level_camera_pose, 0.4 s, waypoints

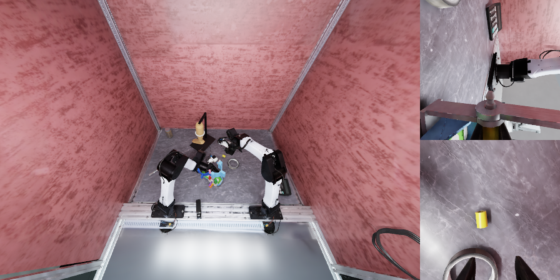R 154 770 535, -17 94 29, 54 -16 83, 37. L 70 803 362, 92 18 -35, 14 -98 -14, 14. Camera 873, 1 77 64, 100 -1 0
R539692384483594529554484583037 L517701340592518465514402486014

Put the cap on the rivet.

R538701383480597516550497586038 L517701340592518466514402486000
